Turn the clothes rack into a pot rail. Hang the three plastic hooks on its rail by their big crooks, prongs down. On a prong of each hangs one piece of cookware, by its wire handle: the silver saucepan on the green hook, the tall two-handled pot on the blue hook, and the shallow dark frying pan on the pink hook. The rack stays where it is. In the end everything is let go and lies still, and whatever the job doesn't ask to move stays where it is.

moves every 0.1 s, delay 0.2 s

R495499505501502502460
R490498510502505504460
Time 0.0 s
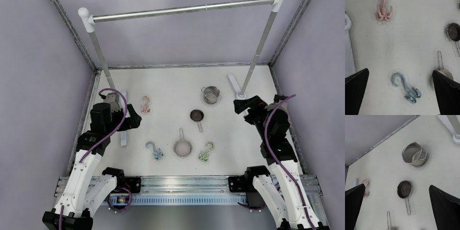C560 R568676361490521597576565493092 L447688351524557579594467495092

R467504515500501506460
R449509519499498508486
R433517522497494508491
R426521523496494508500
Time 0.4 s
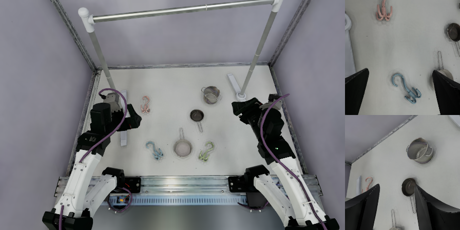C560 R557679362484524596574568495041 L447688351524557579594467495092

R424521524496494507500
R421519524496494508500
R421512525497494508500
R418502527499494509500
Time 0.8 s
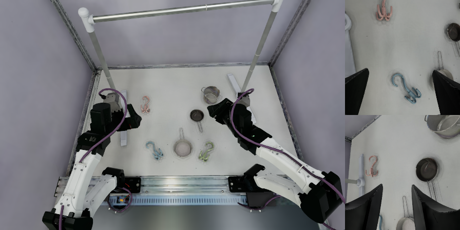C560 R532696366472540587575566494041 L447688351524557579594467495092

R415494529500494510500
R413499528499494509500
R414505526498493507500
R414510524497493506500
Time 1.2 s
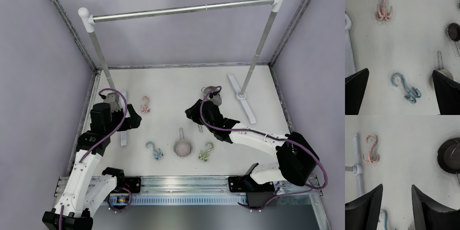C560 R503707371463549579575566495041 L447688351524557579594467495092

R413509524497492506500
R411508524497491506500
R417510524498492506500
R425514523498492504500
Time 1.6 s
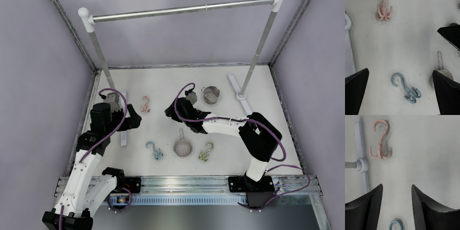C560 R480715377457552573575566496041 L447688351524557579594467495092

R445519518498495502500
R461521516499496501500
R478515510
R486506507
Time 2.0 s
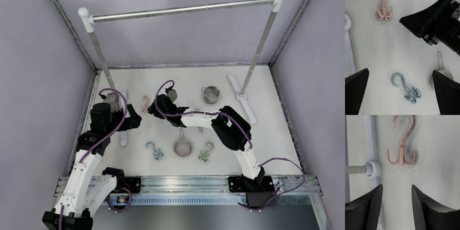C560 R461724383452554569574568499041 L447688351524557579594467495092

R490495506
R490487506502499504500
R490484507503500504500
R491485506503500504500
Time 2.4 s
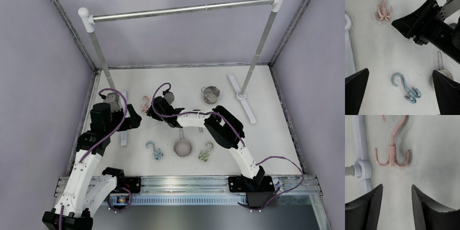C560 R460729383452556568575566498041 L447688351524557579594467495092

R491486506502500503500
R492487506502500503500
R493488505502500503500
R497495502
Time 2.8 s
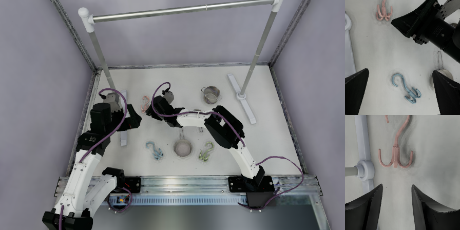C560 R459727384451554568574568499041 L447688351524557579594467495092

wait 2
R502503502499501500500
R504505505498502501500
R504508510497503501500
R503511515497503500500
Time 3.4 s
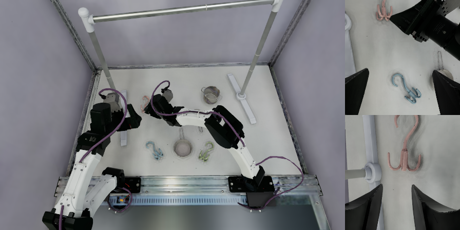C560 R458725385450553569573569499041 L447688351524557579594467495092

R499512518
R499514521
R499514520
R499513518
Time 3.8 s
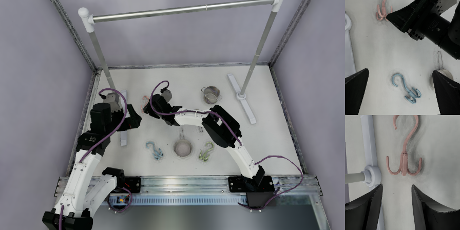C560 R455728388450553568572570497041 L447688351524557579594467495092

R501510514499501499500
R503506510
R506503507
R506501507
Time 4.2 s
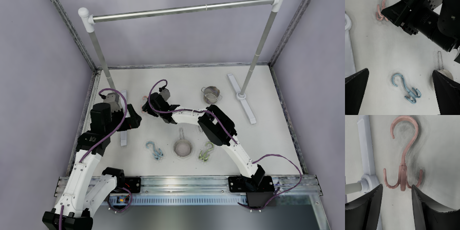C560 R453732391451554568572570497041 L447688351524557579594467495092

R506500507
R506501507
R506501506
R506502505
R504503503
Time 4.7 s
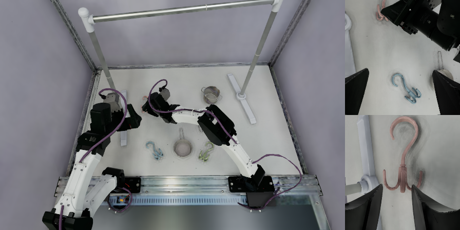C560 R453731392451554569571570497041 L447688351524557579594467495092

R502502500
hold
hold
hold
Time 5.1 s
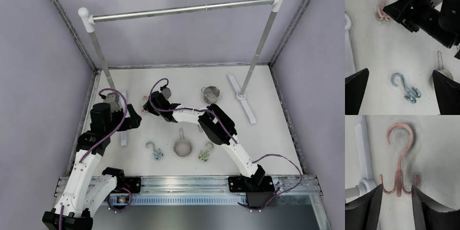C560 R455732393452554569572569495041 L447688351524557579594467495092

hold
R500500499500500500460
R499500499500500500460
R499500499500500500473
R499500499500500500495
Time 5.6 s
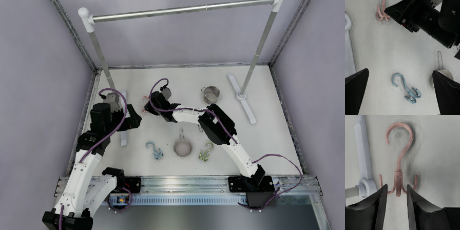C560 R455732393452555569572569495006 L447688351524557579594467495092

R499500500501500500495
R500500500500500500495
R500493500
R500487499
R495462502504499505495
R491438505508498511495
R493409506515496521495
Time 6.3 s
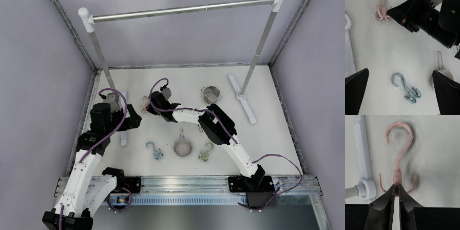C560 R455732393452555568572569495006 L447688351524557579594467495092

R495380507522495530495
R501361505529494537495
R509357505532494541495
R514365503534494541495
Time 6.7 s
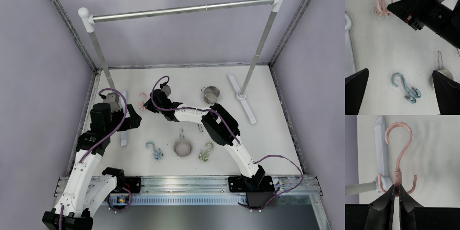C560 R453715393442540571560579505006 L447688351524557579594467495092

R516374500535493539495
R516379496537492537495
R517378492539491536495
R519377490540492534495
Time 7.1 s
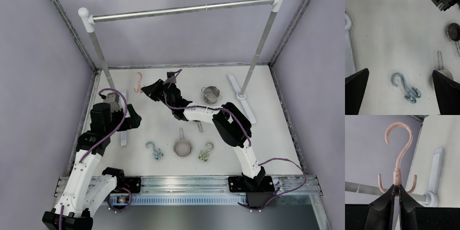C560 R455685397432499574531590530006 L447688351524557579594467495092

R520380490541492532495
R516386494539494529495
R513398497537494526495
R511420501530496519495
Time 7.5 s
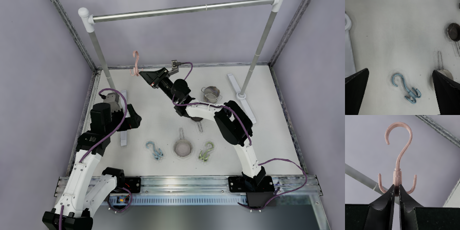C560 R459653398436454561501580560006 L447688351524557579594467495092

R509434505523496514495
R510444507515498508495
R511448507510498505495
R510457505505498502495
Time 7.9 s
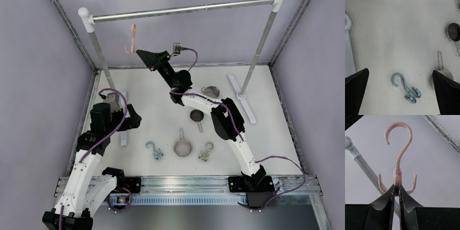C560 R461629401447428544486559579006 L447688351524557579594467495092

R508464505
R503476503499498498495
R500484501497498497495
R499488498497498497495
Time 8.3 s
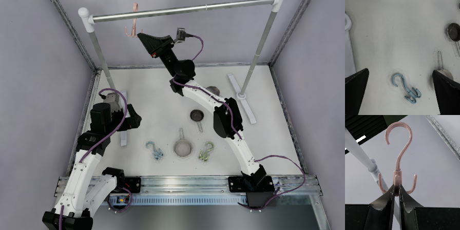C560 R465613401451422538483551584006 L447688351524557579594467495092

R500487495497498498495
R502483492
R504480490
R507478489
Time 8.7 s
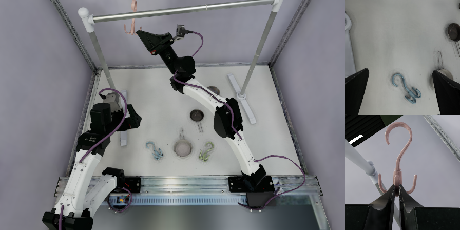C560 R464614402448425541485555582006 L447688351524557579594467495092

R508477489502498502495
R509476488502498502495
R509475488502498502495
R508476487502498502495
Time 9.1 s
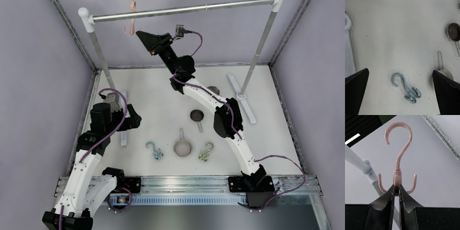C560 R464614403448426542486556582006 L447688351524557579594467495092

R508476487503498502495
R508478488503498503495
R506484491502499502495
R502495497
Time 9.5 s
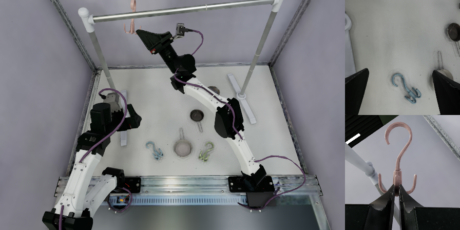C560 R465610401448425540484555582006 L447688351524557579594467495092

R498504502
R496509505
R496510505
R496510505
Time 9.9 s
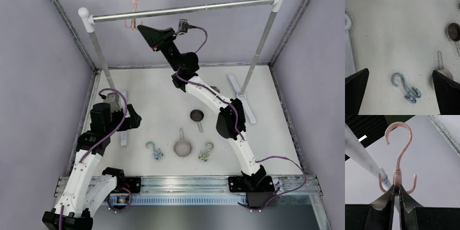C560 R467606399449423539483553583006 L447689351524557579594467495092

R496510505
R496510505
R496510505
R496509505
R496509504
R496509504
R496509504
R497508504
R497507504
R498507504
R498505503
R498504502
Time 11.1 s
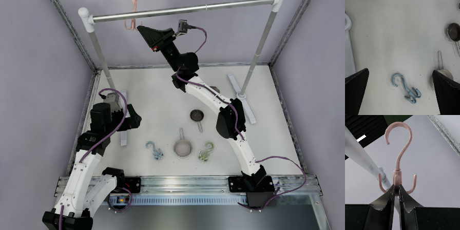C560 R466606399449423539483554583006 L447689351524557579594467495092

R499502501
hold
hold
hold
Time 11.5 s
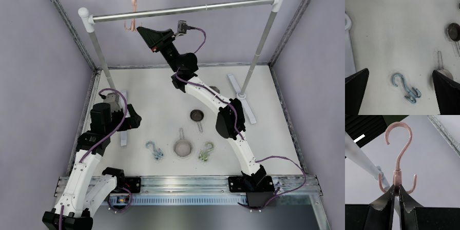C560 R466608400448424540483554582006 L447689351524557579594467495092

R499498493502495501495
R497497487503491501495
R499494484506492501495
R503490482509496502495
R508484480512499504495
R511480478515501505495
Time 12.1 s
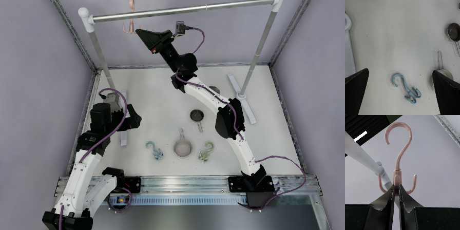C560 R464610398445425537479555581006 L447689351524557579594467495092

R511481478515502504495
R510483478515502503495
R507487481513501501495
R504490483511500500495
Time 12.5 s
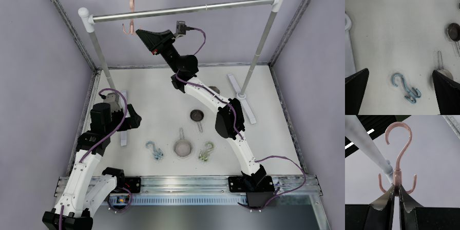C560 R466607394447420529478547586006 L447689351524557579594467495092

R500494483509497498495
R498496482508496497495
R496498482508494495495
R495500481507493494495
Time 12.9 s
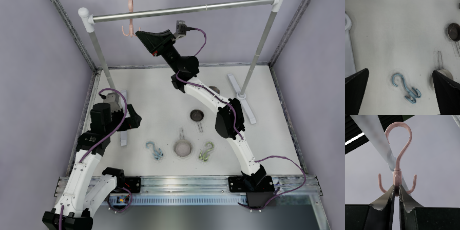C560 R465607391445420523476542588006 L447689351524557579594467495092

R494501482506492494495
R492504483504491493495
R491505487502491492495
R492506491499491492495
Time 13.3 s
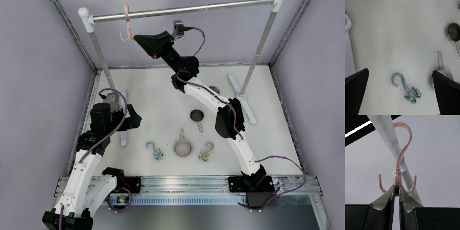C560 R463609387439422515473539588006 L447689351524557579594467495092

R494503494499494495495
R497499495499496497495
R500496496
R501495497
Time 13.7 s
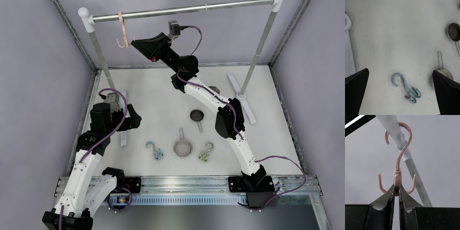C560 R461611385433426512469541586006 L447689351524557579594467495092

R501495498
R501495498
R501495498
R501495498
R501495498
R501496498
R501496498
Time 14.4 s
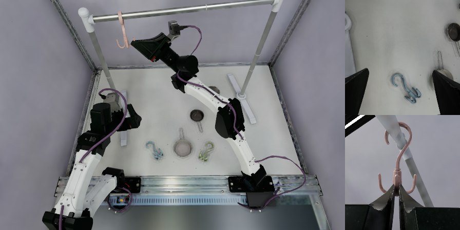C560 R460611385433427511469542585006 L447689351524557579594467495092

R502496499
R502496499
R502496499
R502496498
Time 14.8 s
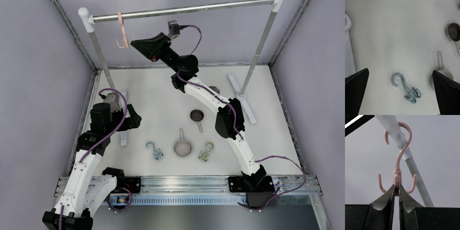C560 R460611385432427511469542585006 L447689351524557579594467495092

R502496498
R502497498
R502497498
R502497498
R502497498
R502497498
R502497498
R502497498
R501497498
R501497498
R501497498501500501525
R502497499501500501525
R502497499501500501522
R502497499
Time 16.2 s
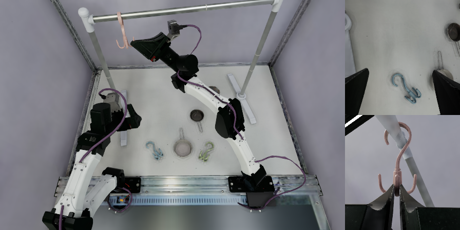C560 R460611385432427511469542585028 L447689351524557579594467495092

R501497498
R501497499
R502497499
R502497499
R501498499
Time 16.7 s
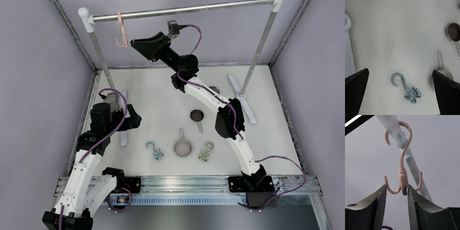C560 R460611385432427511469542585030 L447689351524557579594467495092

hold
hold
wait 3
R508501496502500502500
R515503492504500503500
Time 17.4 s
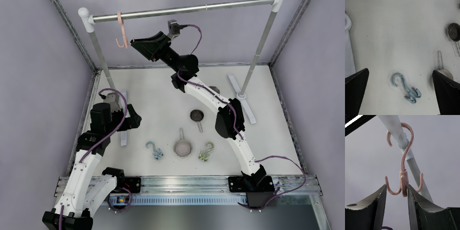C560 R461610385433427510468541586030 L447689351524557579594467495092

R520516492502500501500
R522528493500500498500
R521543495497501493500
R519553494495502488500
